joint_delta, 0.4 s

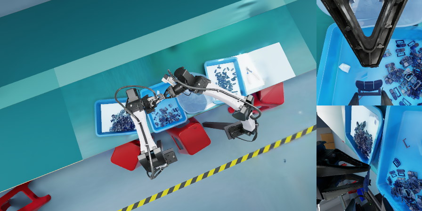R joints 38 136 124 -39 -45 50, 389 145 177, -9 84 -53, 4 -53 -85, 30. L joints 0 112 94 -69 40 84, 385 202 154, 5 -64 -77, -100 -8 1, 24. Camera 278 230 971, 10 -4 -99, -36 -93 0

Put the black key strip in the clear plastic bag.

R500501499509502508501 L500500501499500500485
